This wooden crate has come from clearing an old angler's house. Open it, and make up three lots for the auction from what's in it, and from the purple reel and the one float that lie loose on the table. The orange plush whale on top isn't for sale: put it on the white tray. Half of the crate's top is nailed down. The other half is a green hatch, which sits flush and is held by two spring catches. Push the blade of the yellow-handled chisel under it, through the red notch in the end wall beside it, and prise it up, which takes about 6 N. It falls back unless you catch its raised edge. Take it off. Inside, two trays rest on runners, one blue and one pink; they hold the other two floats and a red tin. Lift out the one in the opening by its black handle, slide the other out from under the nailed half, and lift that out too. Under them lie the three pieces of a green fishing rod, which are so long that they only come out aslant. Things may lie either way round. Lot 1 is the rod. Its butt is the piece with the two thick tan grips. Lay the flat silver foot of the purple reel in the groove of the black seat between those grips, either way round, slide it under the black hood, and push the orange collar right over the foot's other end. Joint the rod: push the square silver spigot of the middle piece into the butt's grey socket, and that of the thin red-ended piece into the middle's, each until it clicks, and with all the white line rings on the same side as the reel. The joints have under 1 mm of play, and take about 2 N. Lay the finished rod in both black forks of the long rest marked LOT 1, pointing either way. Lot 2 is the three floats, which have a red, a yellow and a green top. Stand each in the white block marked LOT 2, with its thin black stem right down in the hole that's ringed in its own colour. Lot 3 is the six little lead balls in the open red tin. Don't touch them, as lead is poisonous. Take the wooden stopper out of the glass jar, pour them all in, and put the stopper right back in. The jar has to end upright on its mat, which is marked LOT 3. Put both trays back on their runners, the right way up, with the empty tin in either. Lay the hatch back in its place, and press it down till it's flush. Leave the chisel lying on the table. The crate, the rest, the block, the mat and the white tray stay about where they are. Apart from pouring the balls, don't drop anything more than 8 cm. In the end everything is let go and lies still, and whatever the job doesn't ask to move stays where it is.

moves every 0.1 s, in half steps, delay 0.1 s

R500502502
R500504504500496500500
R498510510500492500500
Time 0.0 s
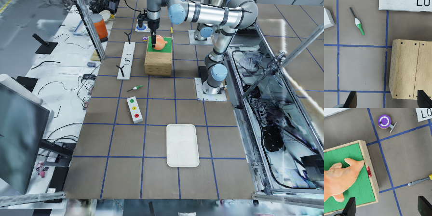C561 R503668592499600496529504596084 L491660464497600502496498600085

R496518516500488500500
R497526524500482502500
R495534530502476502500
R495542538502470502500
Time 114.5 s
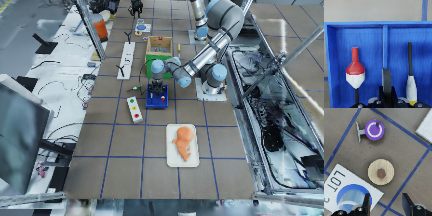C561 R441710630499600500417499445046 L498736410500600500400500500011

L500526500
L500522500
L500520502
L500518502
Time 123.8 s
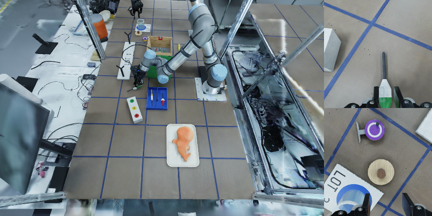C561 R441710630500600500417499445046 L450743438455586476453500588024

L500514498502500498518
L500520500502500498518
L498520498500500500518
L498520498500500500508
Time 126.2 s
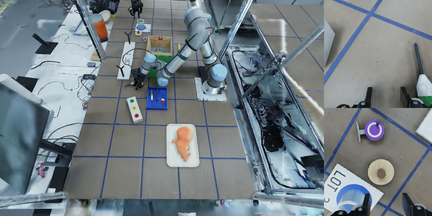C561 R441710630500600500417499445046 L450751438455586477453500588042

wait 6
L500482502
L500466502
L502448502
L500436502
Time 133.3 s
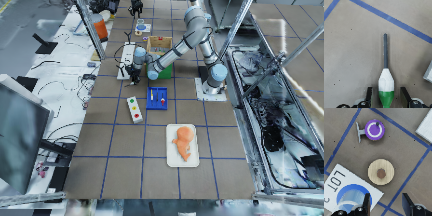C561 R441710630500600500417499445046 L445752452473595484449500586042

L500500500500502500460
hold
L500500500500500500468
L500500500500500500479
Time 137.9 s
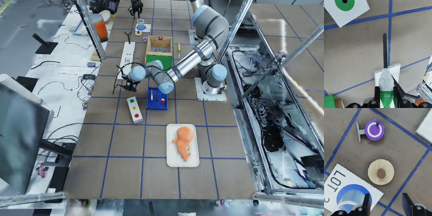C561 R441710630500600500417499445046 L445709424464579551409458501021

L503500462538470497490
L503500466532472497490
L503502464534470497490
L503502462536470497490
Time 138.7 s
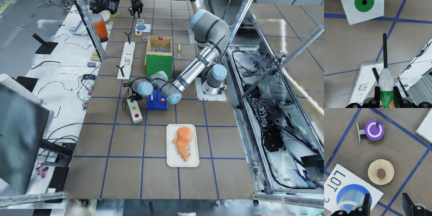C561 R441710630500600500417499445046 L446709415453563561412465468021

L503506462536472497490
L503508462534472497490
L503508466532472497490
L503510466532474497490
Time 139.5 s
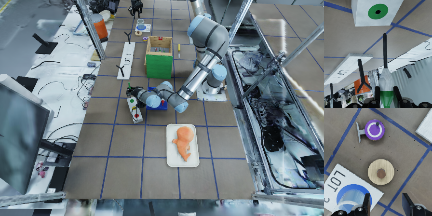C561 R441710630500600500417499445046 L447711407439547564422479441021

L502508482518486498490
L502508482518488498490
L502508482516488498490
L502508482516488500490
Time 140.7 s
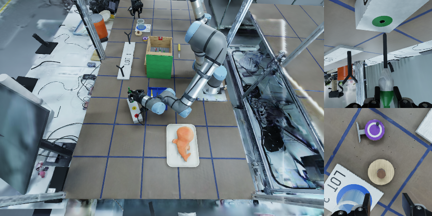C561 R441710630500600500417499445046 L447714401430536562432492427021

L502504492508494500490
L502504492508494500490
L502504492508494500490
L500504492506494500490
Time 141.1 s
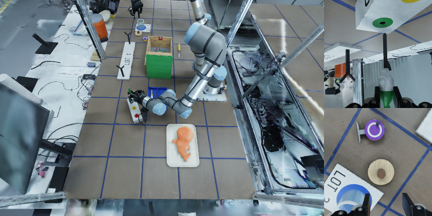C561 R441710630500600500417499445046 L447715400429534561433495426021

L500504492506494498490
L500504492506494498490
L500504494508494498490
L500502494508494500490
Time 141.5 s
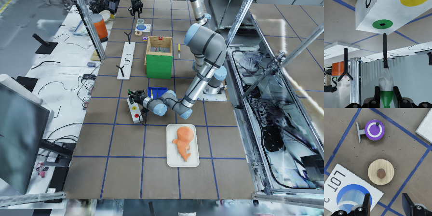C561 R441710630500600500417499445046 L447715399427533560435497424021

L500502494506496500490
L500502496
hold
hold
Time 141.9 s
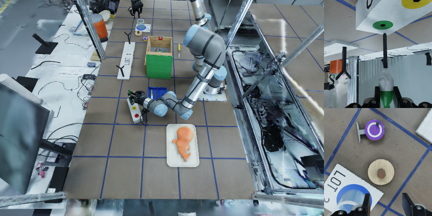C561 R441710630500600500417499445046 L447715398426532560437499423021

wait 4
L500502500
L500504500
L500504502
L500506502
L500506502
L500508502
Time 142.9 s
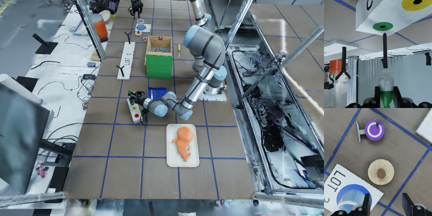C561 R441710630500600500417499445046 L447716398426531560437499422021

L500508502
L500506502
L500506502
L500506502
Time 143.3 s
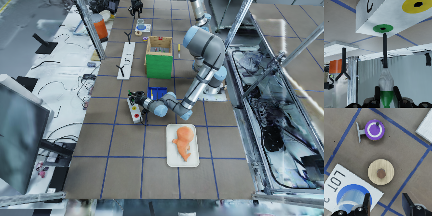C561 R441710630500600500417499445046 L447717398426531560437499422021

L500508504
L500508504502500500490
L500508504
L500508504
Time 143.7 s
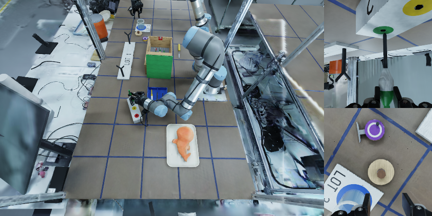C561 R441710630500600500417499445046 L447718398426531560437499422021

L500508502
L500506502
L500506502
L500506502
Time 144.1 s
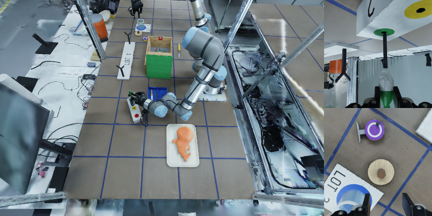C561 R441710630500600500417499445046 L447719398426531560437500422021

L500506502
L500506502
L500508502
L500506502
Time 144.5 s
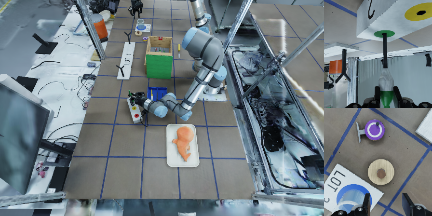C561 R441710630500600500417499445046 L447719398426531560437500422021

L500506502
L500508502
L500508502
L500508502
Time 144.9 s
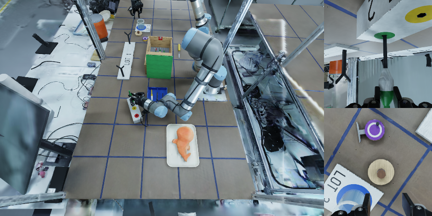C561 R441710630500600500417499445046 L447720398426531560437500422021

L500508502
L500508502
L500508502
L500508502
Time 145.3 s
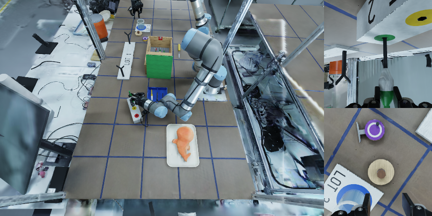C561 R441710630500600500417499445046 L447721398426531560437500422021

L500508502
L500510502
L500510502
L500510502
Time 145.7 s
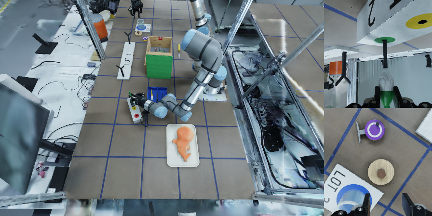C561 R441710630500600500417499445046 L448722399426531560437500422021

L500510502
L500508502
L500508502
L500508502
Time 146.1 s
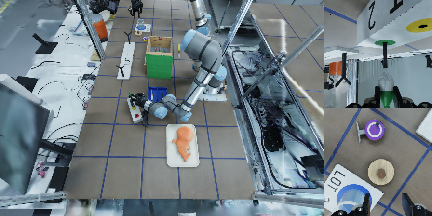C561 R441710630500600500417499445046 L448723399426531560437500422021

L500508502
L500508502
L500508500
L500508500
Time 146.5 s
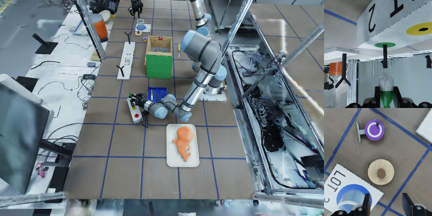C561 R441710630500600500417499445046 L448724399426531560437500422021

L500508500
L500508500
L500508502
L500508502
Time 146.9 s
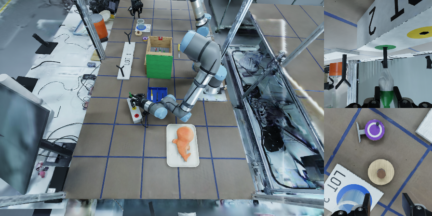C561 R441710630500600500417499445046 L448725399426531560437500422021

L500508502
L500508502
L500508500
L500510500
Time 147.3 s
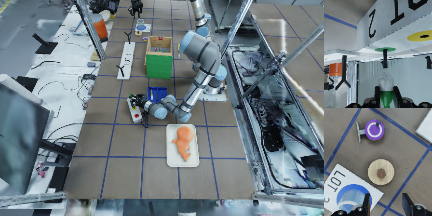C561 R441710630500600500417499445046 L448726399426531560437500422021

L500510500
L500508500
L498506500
hold
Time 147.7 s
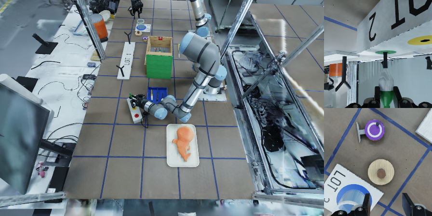C561 R441710630500600500417499445046 L448727399426531560437500422021

hold
hold
hold
hold
L500500502500500500518
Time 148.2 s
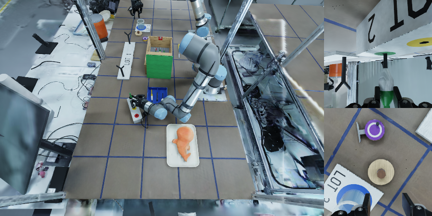C561 R441710630500600500417499445046 L447727398426531560437500422021

L500500502500500500518
L502500502500500500518
L502500500500500500518
L502500500500500500517
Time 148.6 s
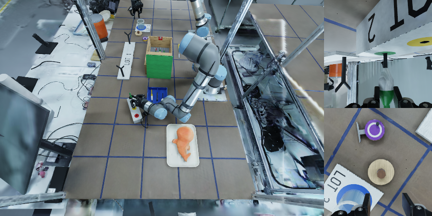C561 R441710630500600500417499445046 L447727399426531560437500422030

hold
hold
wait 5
L518472486
L537446469
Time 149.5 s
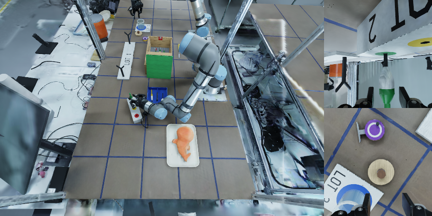C561 R441710630500600500417499445046 L448727399426531560437500422039

L551408459
L561380450
L561366452
L559360456
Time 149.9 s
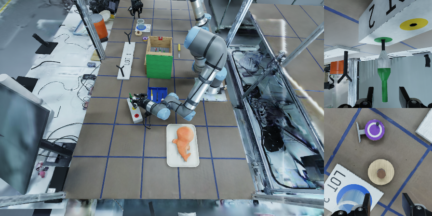C561 R441710630500600500417499445046 L453718394426531560437500422039

L543392469
L529426479
L518458490
L508480494
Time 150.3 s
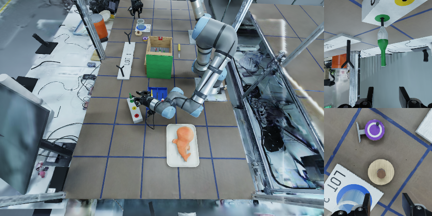C561 R441710630500600500417499445046 L458704390426531560437500422039

L504490498
L500496498
hold
hold
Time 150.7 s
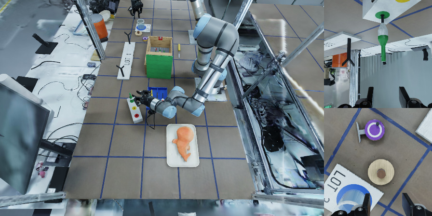C561 R441710630500600500417499445046 L459702389426531560437500422039

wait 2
L500504502
L502508502504498496500
L504512502508498488500
L508520504513496480500
L512528506519494471500
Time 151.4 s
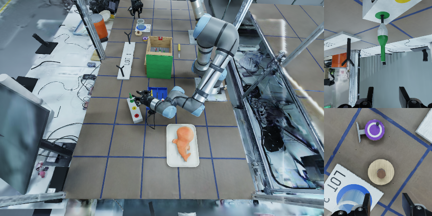C561 R441710630500600500417499445046 L459703389426531560437502422039

L516534508525492463500
L520540509531488455500
L524546509535486447500
L530552511538482439500
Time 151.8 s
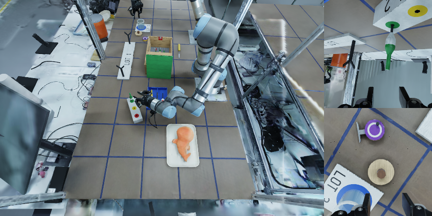C561 R441710630500600500417499445046 L461706390429536561441518421039

L534556513542480433500
L540558513544476427500
L544560515546474421500
L550562515548470417500
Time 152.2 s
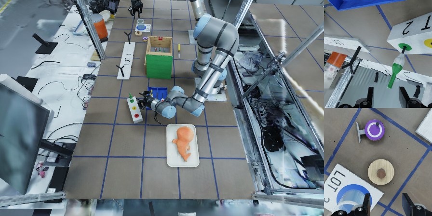C561 R441710630500600500417499445046 L465713391435544562457545422039

L554562515548468413500
L560562516546466409500
L564560516546462407500
L570558516543460405500
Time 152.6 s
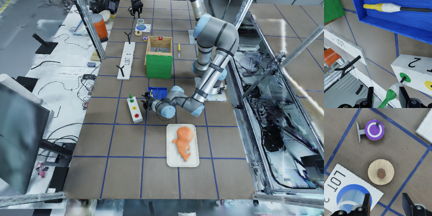C561 R441710630500600500417499445046 L471721392445553564488571430039

L574556516539458403500
L576554516537456403500
L578550516533456403500
L580546514531454403500
